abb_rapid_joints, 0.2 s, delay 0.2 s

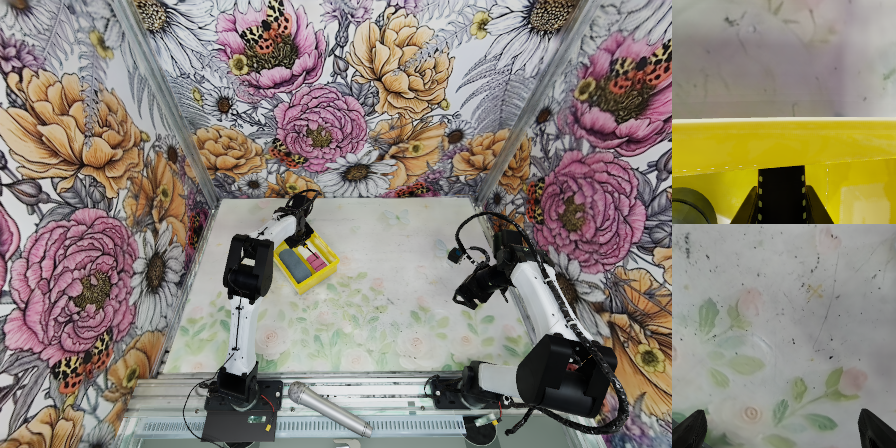R joints -13 75 60 -66 -14 -55, 245 -319 142, 22 21 -95, 68 -73 -1, 93. L joints -15 130 101 -41 -8 -52, 506 196 38, 37 5 -93, 59 -79 19, 26. Camera -138 61 902, 64 0 -77, -1 -100 0
T_ROB_R: MoveAbsJ [-12.8,74.9,60.5,-66.2,-14.5,-55.0], vmax, fine, tool0;
T_ROB_R: g_MoveTo 93.1;
T_ROB_L: MoveAbsJ [-14.5,129.9,101.3,-41.3,-8.0,-51.5], vmax, fine, tool0;
T_ROB_L: g_MoveTo 26.4;

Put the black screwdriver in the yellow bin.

T_ROB_R: g_MoveTo 93.2;
T_ROB_L: MoveAbsJ [-14.4,129.6,99.6,-39.7,-7.5,-51.6], vmax, fine, tool0;
T_ROB_L: g_MoveTo 36.9;
